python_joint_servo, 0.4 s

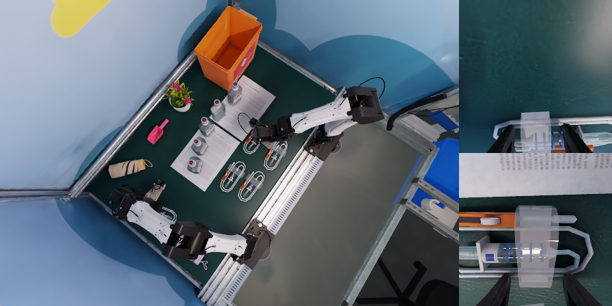R joints 44 92 49 -39 8 45, 216 -130 20, 19 -3 -98, -4 -100 2, 51. L joints 15 137 115 -69 -6 89, 437 433 23, -5 8 -100, -96 -26 2, 51. Camera 211 167 941, 11 -14 -98, -80 -60 0
right.servo_j([0.771, 1.609, 0.853, -0.689, 0.144, 0.793])
right.gripper.move(0.051)
left.servo_j([0.254, 2.387, 2.009, -1.209, -0.101, 1.550])
left.gripper.move(0.051)

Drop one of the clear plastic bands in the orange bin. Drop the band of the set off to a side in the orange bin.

right.servo_j([0.769, 1.614, 0.830, -0.650, 0.144, 0.791])
right.gripper.move(0.020)
left.servo_j([0.261, 2.386, 1.980, -1.164, -0.096, 1.549])
left.gripper.move(0.021)
